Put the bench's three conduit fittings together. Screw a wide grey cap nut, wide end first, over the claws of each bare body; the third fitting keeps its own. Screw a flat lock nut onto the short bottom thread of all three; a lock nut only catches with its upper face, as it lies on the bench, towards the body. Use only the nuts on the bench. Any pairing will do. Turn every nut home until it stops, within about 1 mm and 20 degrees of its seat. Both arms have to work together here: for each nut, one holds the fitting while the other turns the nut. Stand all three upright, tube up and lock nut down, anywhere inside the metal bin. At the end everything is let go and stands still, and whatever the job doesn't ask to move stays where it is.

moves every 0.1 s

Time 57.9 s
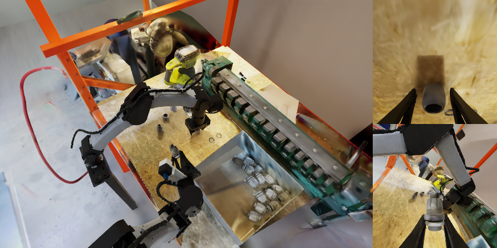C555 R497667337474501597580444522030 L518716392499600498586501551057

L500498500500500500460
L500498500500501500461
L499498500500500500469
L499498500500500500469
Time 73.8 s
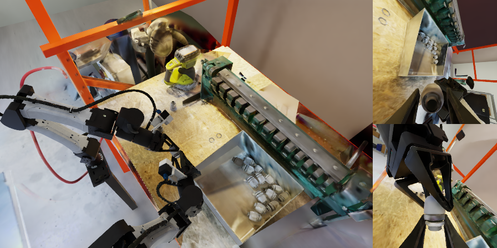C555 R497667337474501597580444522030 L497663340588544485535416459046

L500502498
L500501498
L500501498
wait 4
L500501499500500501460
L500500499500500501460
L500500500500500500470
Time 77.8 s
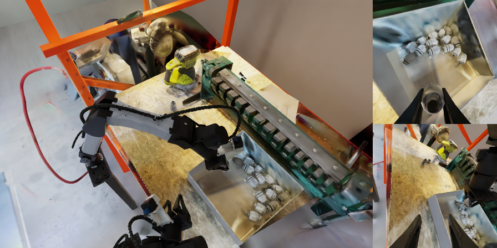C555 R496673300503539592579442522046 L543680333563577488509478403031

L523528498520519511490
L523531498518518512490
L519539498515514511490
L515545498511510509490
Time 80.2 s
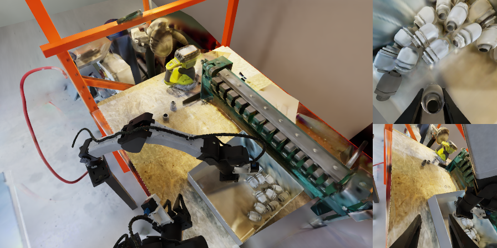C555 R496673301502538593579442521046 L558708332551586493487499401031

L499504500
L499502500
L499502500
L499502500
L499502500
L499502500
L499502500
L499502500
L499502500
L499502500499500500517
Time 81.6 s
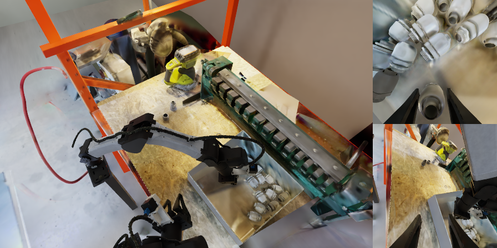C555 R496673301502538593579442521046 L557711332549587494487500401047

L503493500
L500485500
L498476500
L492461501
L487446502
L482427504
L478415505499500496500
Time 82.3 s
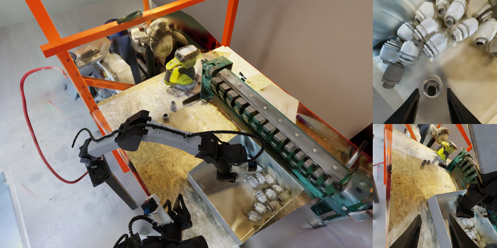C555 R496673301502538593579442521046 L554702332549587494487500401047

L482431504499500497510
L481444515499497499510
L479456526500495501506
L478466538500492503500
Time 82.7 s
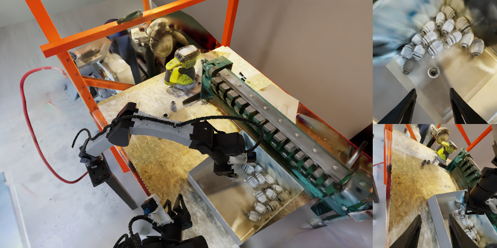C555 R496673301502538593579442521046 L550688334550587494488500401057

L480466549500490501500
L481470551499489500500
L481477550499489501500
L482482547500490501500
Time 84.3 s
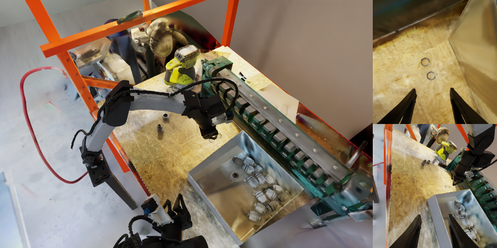C555 R496673301502538593579442521046 L536697379540591509521500402057

L504501508501498494500
L503499507501498495500
L503497507501498495500
L501499507500498496500
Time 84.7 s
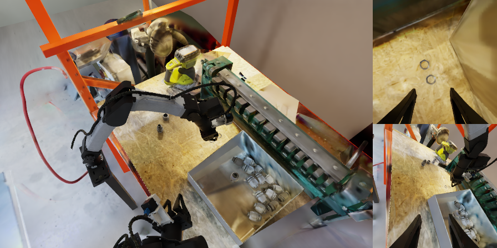C555 R496673301502538593579442521046 L537701379543590509521500402057

L500500507500498497500
L500500507500498497500
L500501506
L499503506
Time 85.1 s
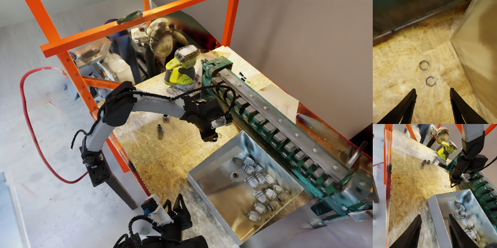C555 R496673301502538593579442521046 L537703379545589509521500402057

L498500506
L498498506
L498497506
L498497506
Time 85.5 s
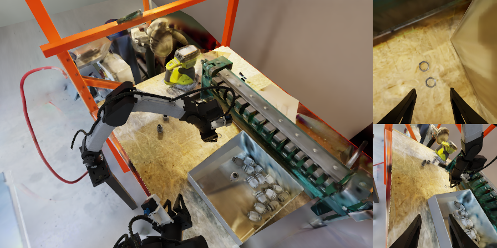C555 R496673301502538593579442521046 L538703379545589510521500402057

L498497506
L498497505
L498497503
L499497500
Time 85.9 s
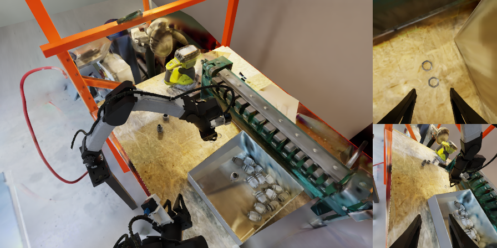C555 R496673301502538593579442521046 L537704381545589510522500402057

L500496499
L501495499
L501495499
L501495499
L501495499
L501495499
L501495499
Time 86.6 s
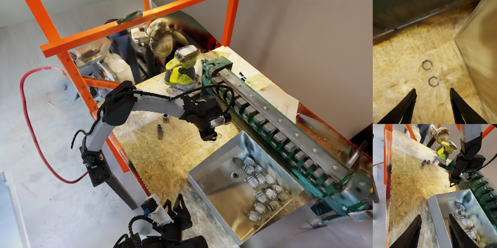C555 R496673301502538593579442521046 L537704381545589510522500403057

L501497499
hold
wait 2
L501508500500499500500
L503517499500498501500
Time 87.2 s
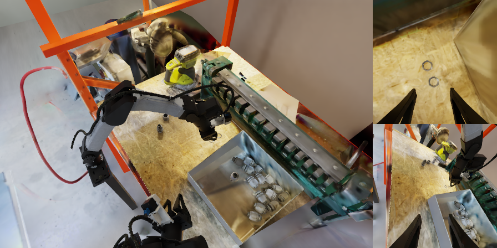C555 R496673301502538593579442521046 L537703381546588510523500403057

L503525499
L501530499
L499536500500498503500
L498538500500498503500
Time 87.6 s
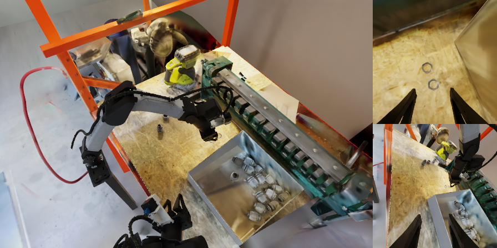C555 R496673301502538593579442521046 L538705381548587511525499403057

L499534500500499504500
L498532500501499504500
L498530500501499504500
L497531500501499504500
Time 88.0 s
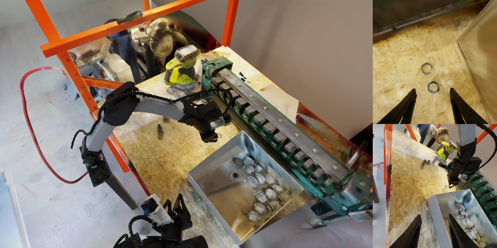C555 R496673301502538593579442521046 L538708381548587511525498403057

L496533499501500504500
L495535499500500505500
L495533499500500505500
L496529499500500505500
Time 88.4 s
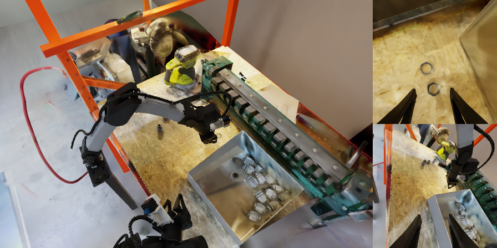C555 R496673301502538593579442521046 L538710381548587511525498403057

L496526499501500505500
L496524499501500505500
L496525499500500505500
L496525499500500505500
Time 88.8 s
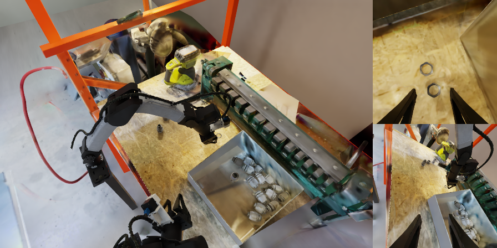C555 R496673301502538593579442521046 L538712381548587511526499403057

L495522499500500504500
L497513499
L498505499
L497504499
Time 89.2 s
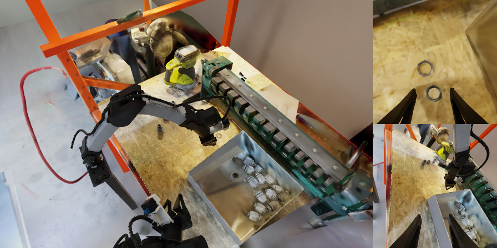C555 R496673301502538593579442521046 L538715381546588512526499403057

L497504499
L497504499
L497504499
L497504499
L497504499
L497504499
L497504499
L497504499
L497504499500500502460
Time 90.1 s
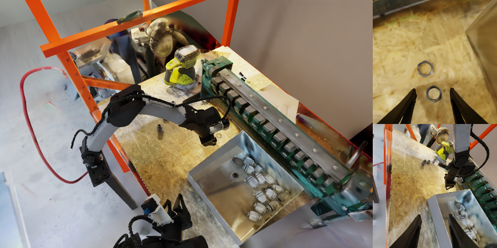C555 R496673301502538593579442521046 L538715381547588512526500403048

L497504499500500502460
L497504499499501502462
L497504498499501502475
L497504498499501502475
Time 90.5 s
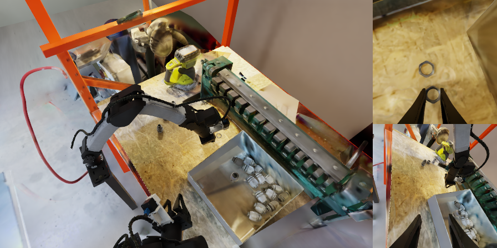C555 R496673301502538593579442521046 L538715382546588513526501404025

L497504498499501502475
R500499504500498496492 L495494497497500501490
R500499508501496491492 L494483495495499501490
R501498514503493485500 L489475491489496499490
R502499518503492481500 L485467486484493496490
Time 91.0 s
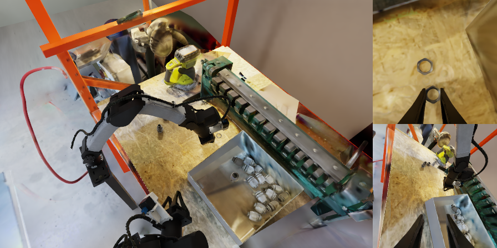C555 R495671303500535594572435525039 L536715380545589510527497404025

R504501520504492479500 L482461482479491493490
R506499521505493477500 L484456483477489490490
R508498521506493476500 L490450486476487487490
R508497521507493475500 L495445488476486485490
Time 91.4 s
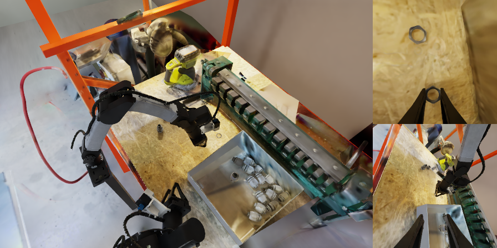C555 R495671310496531595554421528039 L526713373542590493537476410025

R509497522507493475500 L498442488477487484490
R508497522508493474500 L500440488477487483490
R508496522509493473500 L500440487476488484490
R507495522510493473500 L501441488476488484490
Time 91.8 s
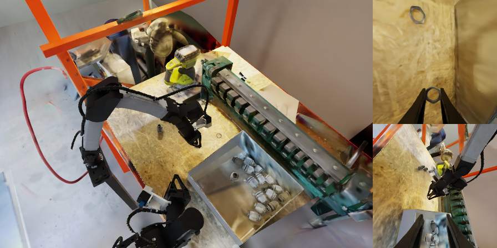C555 R496670317492525596534410527039 L519706368547585478547454425025

R507494522511493472500 L500441488476488485490
R506493523512492472500 L499442487476489485490
R506492523513493472500 L498441486476490486490
R505491523514493472500 L498441486475490486490
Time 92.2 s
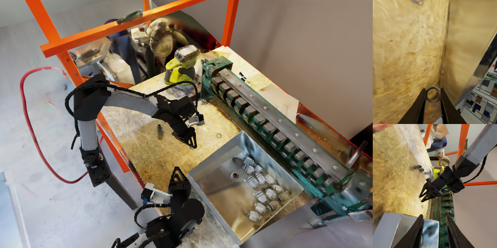C555 R497671324486519597512403521039 L514699362552577464554437445025

R503490522515493472500 L497441486475491487490
R503488521516492471500 L495441486475492488490
R502487521517492472500 L494441485475493489490
R500487521518492473500 L493441485475494490490
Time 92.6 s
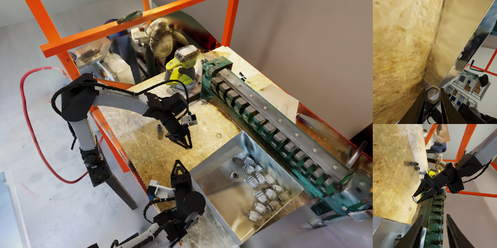C555 R499671330482513597493401512039 L509693358556567452558426466025

R498483522519491472500 L491442484475495491490
R498480522520491472500 L490443484474496491490
R499479515517493477500 L489444484474497492490
R499479508513496483500 L489444485475498493490
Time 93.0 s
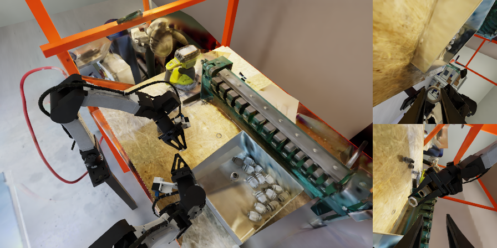C555 R499671337475505597474403498039 L503685352558554439562422490025

R498482502509498488500 L494450490482499492490
R498487501506499492500 L495453490485500492490
R498490501505500494500 L495457491487500492490
R499491501504500495500 L494459491488500492490
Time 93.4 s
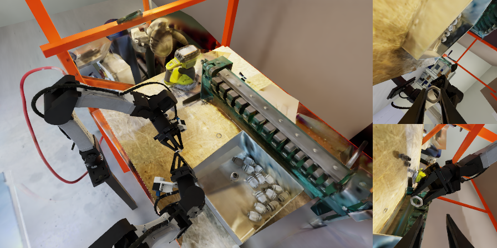C555 R499668337474502596467406493039 L500679348558543431565424506025

R499493501503500497500 L496461494491500491490
R499495501 L499463494494501490490
R500497501 L502465494496501489490
R500498501 L502468493497501489490
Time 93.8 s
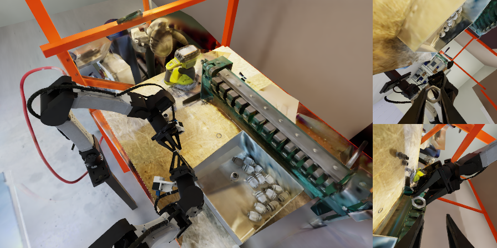C555 R498667337473500596464407490039 L498676345558538427566426514025

L502469492498500489490
L502468491498501489490
L503467491499501488490
L504468494500501488490
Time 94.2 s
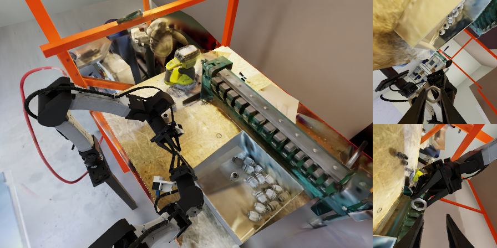C555 R498666338473500596464407490039 L498675343558535426567428518025

L503470497501501488490
L503471499502501488490
L503472499502501488490
L503472499502501488490
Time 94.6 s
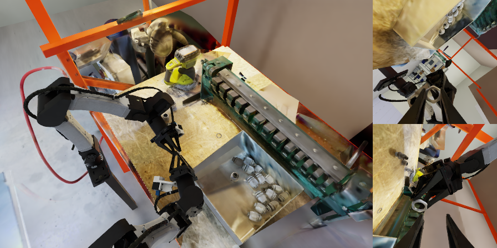C555 R498666338473500596464407490039 L498675342558535426567428519025

L503472499502501488490
L502475499502501489490
L502483499501501492490
L502492500501501496490
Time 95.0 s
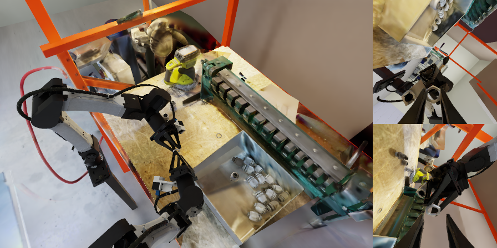C555 R498666338473500596464407490039 L498668342561530426560422517025

L502498500
hold
hold
hold
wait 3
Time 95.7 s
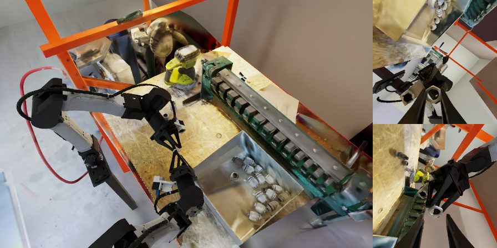C555 R498667338473500596465407490039 L498667342561529426559421517025

hold
L500502500
L500503500
L500502500
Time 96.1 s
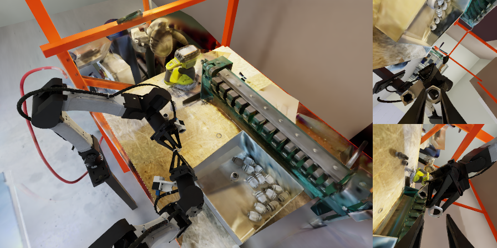C555 R498667338473500596465407490039 L499667342561530426559421516025

hold
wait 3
L500501498
L501501495
L501501494
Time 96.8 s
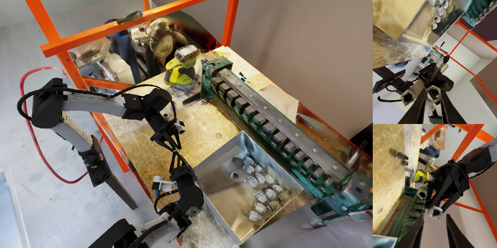C555 R498667338473500596465407490039 L498668341560530425559421516025

L501501494
L501502495
L501503496
L500503498500497501490
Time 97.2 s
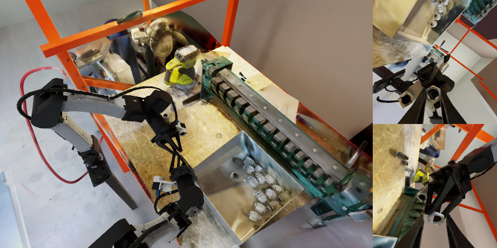C555 R498667338473500596465407490039 L499667339559530425559421515025

L499503500500497501490
L498503502500497501490
L498503502
L497503501
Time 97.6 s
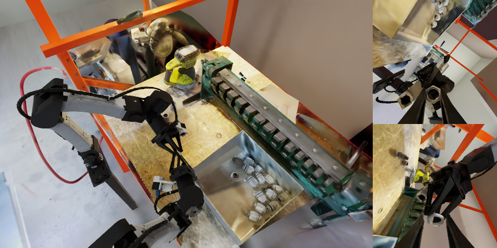C555 R498667338473500596465407490039 L499667338559530425559421515025

L497503501
L498502501
hold
hold
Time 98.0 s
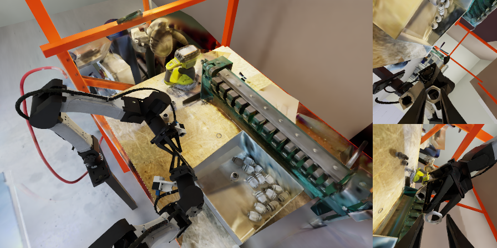C555 R498667338473500596465407490039 L499668339560530426560421516025

hold
hold
hold
hold
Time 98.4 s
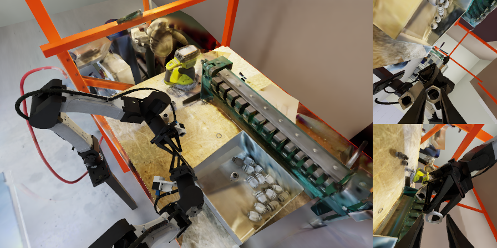C555 R498667338473500596465407490039 L499668339561530426559421517025

R500500500500500500462
R500500500500500500462
R500499499501500499476
R499500499501500499476
R499500499501500499476
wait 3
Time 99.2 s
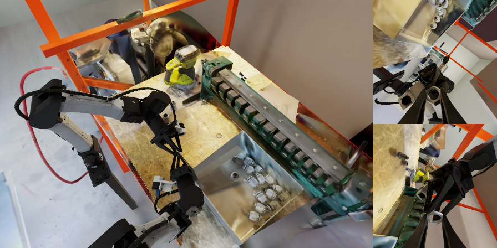C555 R498667338473500596465407490026 L499668339561530426559421516025

hold
hold
hold
hold
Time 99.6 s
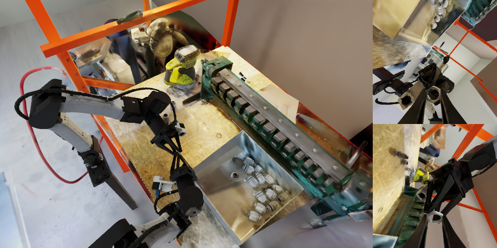C555 R498667337474500597465407490026 L499668339561530426558420516025

hold
hold
L499501500499500501517
L499501500499500501517
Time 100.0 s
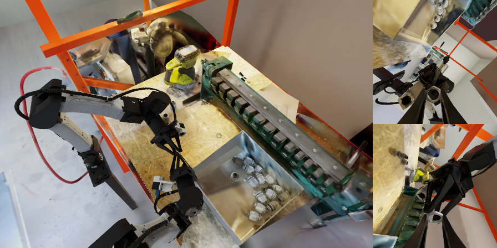C555 R498666337474499596464407489026 L499668339561530426559421516033

L499501500499500501515
R501503500
R500504500497500502490
R500504500497500503490
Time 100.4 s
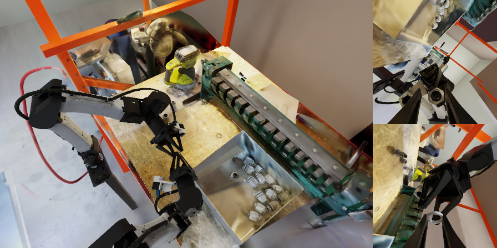C555 R498666337474499596463408489026 L499668338560530426560421517041

R501504500498500503490 L498500507
R501501500 L496500515501500499500
L495503527505498498517
L495504534510497496517
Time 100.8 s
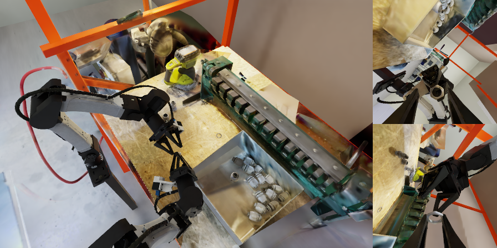C555 R498667337474500596464407490026 L497670344562532429560422518053

L497505538516496494508
L498507540521495493500
L499511543525493494500
L500513545528493495500
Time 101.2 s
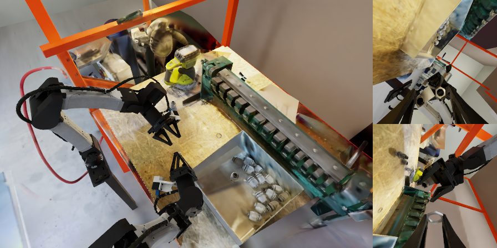C555 R498667337474500596465407490026 L495673354567539437557419510057

L500513547530493495500
L501511548531493496500
L501512549532493497500
L501511550532493498500
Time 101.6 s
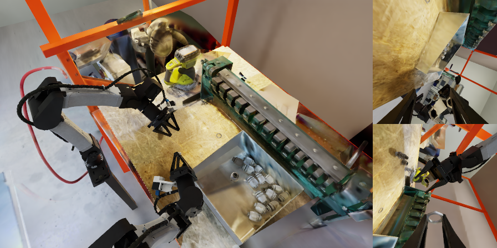C555 R498667337474500596465407490026 L494679368573554457556418492057

L501510553533494500500
L501510554533494501500
L501510555533495503500
L500512555533496504500
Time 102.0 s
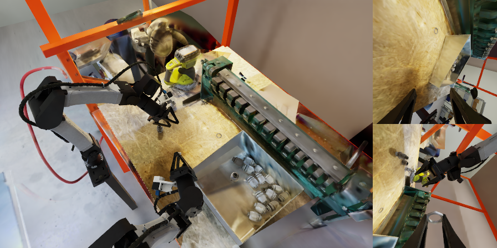C555 R498667337474500596465407490026 L492683382572565477560424474057

L501512557533496506500
L501510558533496506500
L502508559533497507500
L502506560533497508500
